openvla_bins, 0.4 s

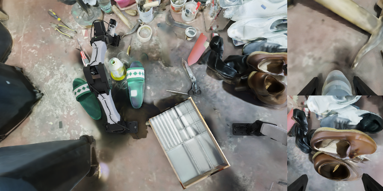R 638 -120 665, 7 -36 93, 100 -2 -9, 92. L -184 -380 1056, 27 -42 87, 93 33 -13, 61. Camera 1011, -9 -12 -99

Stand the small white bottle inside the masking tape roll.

128 128 128 128 128 128 255 128 129 129 128 130 128 139
